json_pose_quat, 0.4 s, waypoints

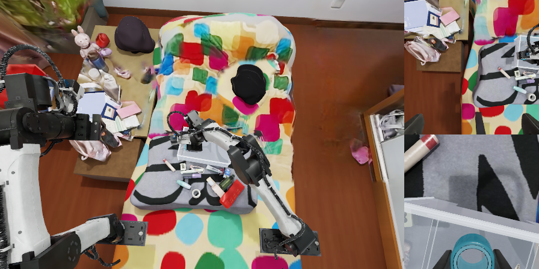R 389 88 55, -4 39 -92, 99 12 1, 38. L 276 352 478, 45 -1 -89, -1 -100 0, 94. Camera 26 17 1016, 41 1 -91, 5 -100 1
{"right": {"position": [0.389, 0.088, 0.055], "rotation": [0.145, -0.649, -0.735, -0.136], "gripper": 0.038}, "left": {"position": [0.276, 0.352, 0.478], "rotation": [0.002, 0.972, -0.002, 0.234], "gripper": 0.094}}

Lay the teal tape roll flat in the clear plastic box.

{"right": {"position": [0.387, 0.086, 0.055], "rotation": [0.151, -0.649, -0.734, -0.132], "gripper": 0.031}}
